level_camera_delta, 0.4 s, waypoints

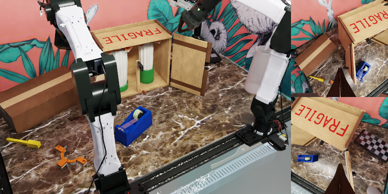R 133 505 1044, -50 81 31, 61 7 79, 0. L -217 482 874, 1 78 63, 100 1 -3, 0. Camera 797, 0 62 78, 100 0 0

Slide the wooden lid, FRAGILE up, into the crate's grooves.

R450510490502504500500 L502508496496500498500
